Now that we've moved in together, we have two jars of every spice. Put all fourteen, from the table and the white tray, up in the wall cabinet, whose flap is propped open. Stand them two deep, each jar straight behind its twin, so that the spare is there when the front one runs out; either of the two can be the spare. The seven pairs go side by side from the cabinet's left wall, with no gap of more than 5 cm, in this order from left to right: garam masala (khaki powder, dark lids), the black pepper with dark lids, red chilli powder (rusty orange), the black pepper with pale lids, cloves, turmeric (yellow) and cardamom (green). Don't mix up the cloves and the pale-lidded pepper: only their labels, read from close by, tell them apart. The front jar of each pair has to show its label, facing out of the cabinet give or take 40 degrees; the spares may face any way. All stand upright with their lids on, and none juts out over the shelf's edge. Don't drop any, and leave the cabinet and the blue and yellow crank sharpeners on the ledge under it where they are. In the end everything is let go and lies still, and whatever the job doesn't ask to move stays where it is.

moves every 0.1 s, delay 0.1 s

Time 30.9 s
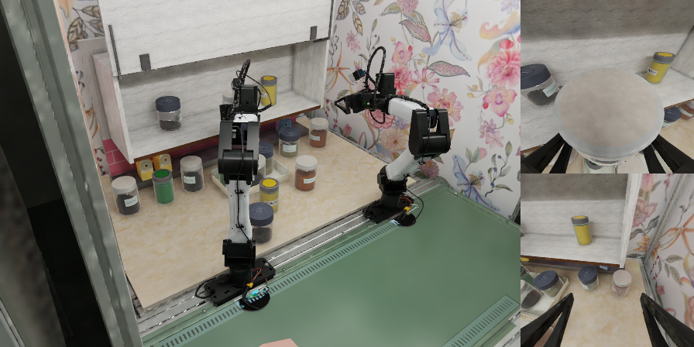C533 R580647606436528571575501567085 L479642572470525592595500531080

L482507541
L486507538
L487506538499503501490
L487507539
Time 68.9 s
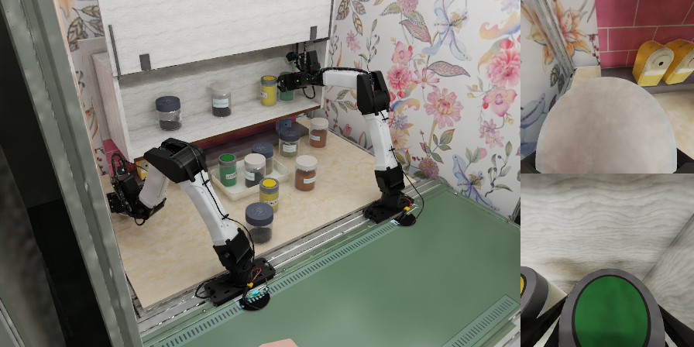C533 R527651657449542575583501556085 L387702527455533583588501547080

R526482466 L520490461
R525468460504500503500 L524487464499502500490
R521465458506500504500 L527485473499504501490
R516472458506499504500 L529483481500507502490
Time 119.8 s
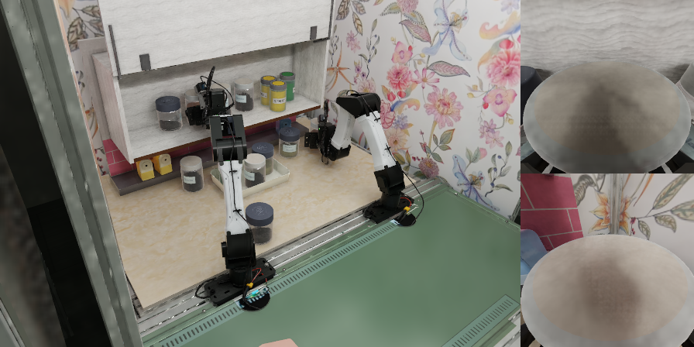C533 R565704647494520598600502506085 L440656601444517581582500557079

R501501502501500499483 L500508503499502501511
R501501500500500499482 L499511503497502501500
R501501500500500499482 L500513502496502501500
L500514502496502500500
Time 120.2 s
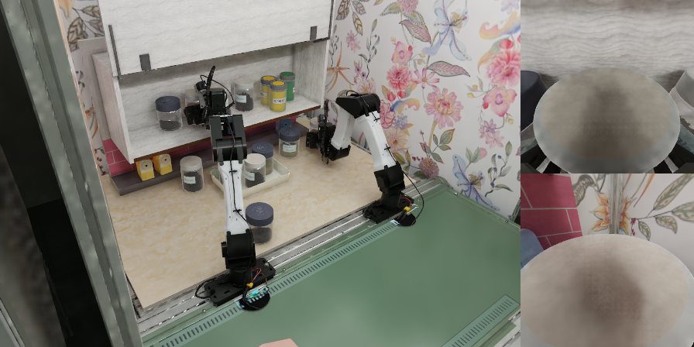C533 R566705648494519598600501506079 L440654602444514581582499557091

R500496491501501501490 L509505493497502500500
R498491481 L518496484499502500500
R497491482 L517492485
R499488472501501502490 L520476476
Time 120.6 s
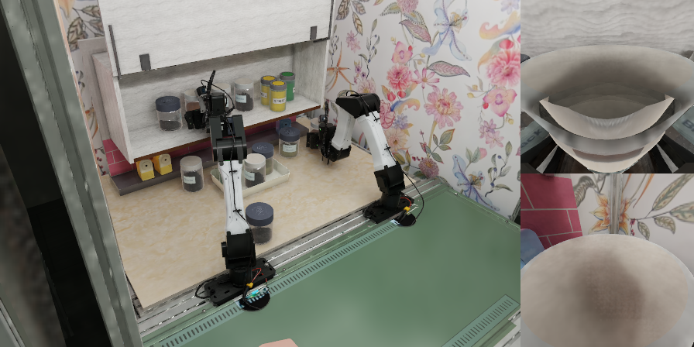C533 R566704646493518598600501507079 L441660600445518581583501556091

R499485465 L525466471505501500500
R498481457501500502490 L525465462506500500500
R495476456502499503490 L523463460506500500500
R491471457502497503490 L515466460507500500500
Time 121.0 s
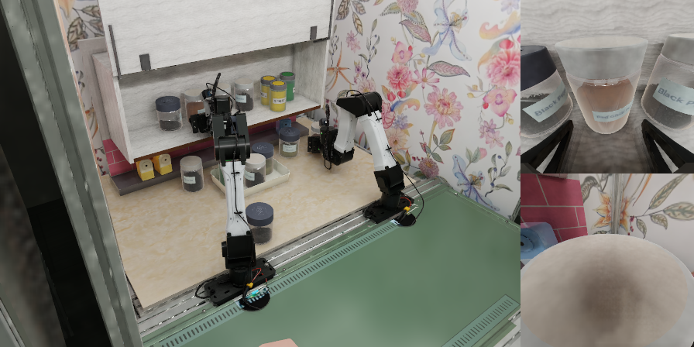C533 R566704635492521597600499508079 L447660591447521582584502554091

R489467459503497504490 L510470460506500500500
R488464463504497505490 L508473463506500499500
R484461465505496506490 L503475463505500500500
R482461466505496507490 L499476463504500500500
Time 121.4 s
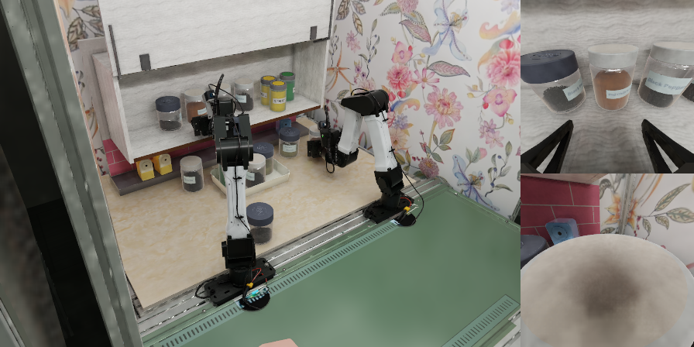C533 R562701621485524596599496516079 L450656580447520582584502554091

R483462468505496507490 L497478464504500500500
R481463469504495507490 L496479464503501500500
R480464470504495506490 L496482464
R479465471503495506490 L497484466502502500500
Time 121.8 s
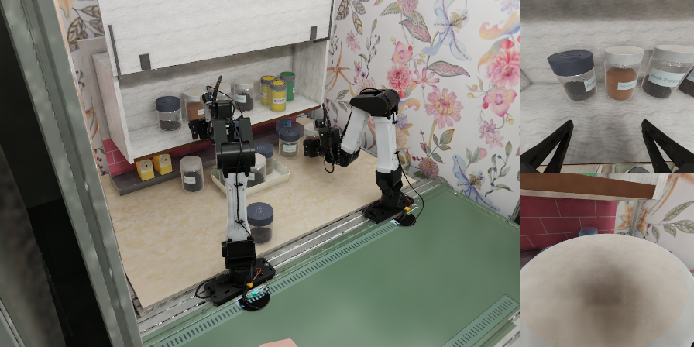C533 R555693610476523594597496525079 L450654569447520582584501554091

R476466472503494506490 L498485467
R476467473502494506490 L497485467501503500500
R475467475502494506490 L497488468
R471464477502494506490 L496489468
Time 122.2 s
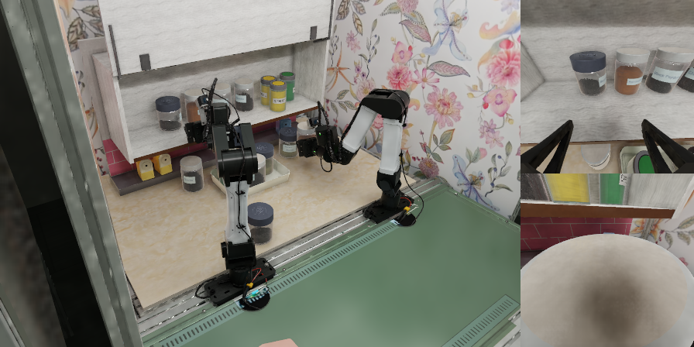C533 R546688601466523591593495536079 L448652559447519583584500554091

R468460479502494508490 L497491468499503500500
R467458479503494508490 L497493468499503500500
R468459479502494508490 L496493468499504500500
R467459479502493508490 L496494468499504500500
